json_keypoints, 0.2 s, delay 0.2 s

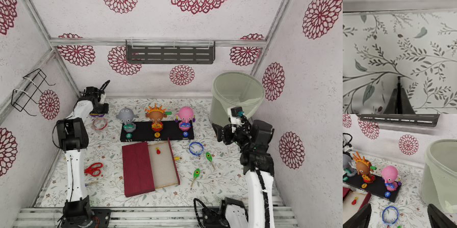R 299 -283 307, 87 37 -32, 38 -92 0, 79. L 613 367 25, 51 -2 -86, -5 -100 0, 3. Camera -134 -58 887, 64 -1 -77, -1 -100 1
{"right": {"points": [193.9, -326.7, 345.6, 279.7, -237.1, 307.3, 317.8, -328.7, 306.8]}, "left": {"points": [552.0, 369.2, 128.8, 612.4, 355.0, 25.4, 613.5, 378.1, 25.5]}}

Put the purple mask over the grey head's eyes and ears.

{"right": {"points": [174.4, -260.8, 325.6, 267.5, -171.7, 308.9, 297.9, -263.4, 285.3]}, "left": {"points": [540.0, 363.6, 181.3, 596.7, 348.6, 76.2, 597.5, 368.6, 75.7]}}
